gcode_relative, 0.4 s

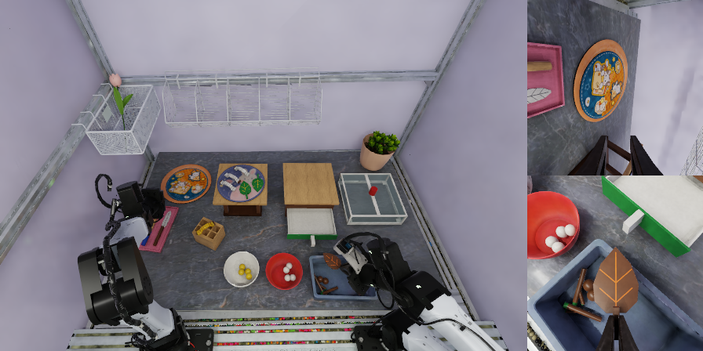R 172 -186 102, 47 43 -78, 69 -72 2, 5. L 433 415 141, 84 0 -55, 55 1 84, 22. Camera -113 52 887, 64 0 -77, -2 -100 -1

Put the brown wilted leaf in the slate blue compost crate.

T1 G91 G1 X-0.1 Y0.1 Z0.0 A0.2 B-0.2 C0.2 S0.0
T2 G91 G1 X0.0 Y0.0 Z0.0 A0.0 B0.0 C0.0 S22.4
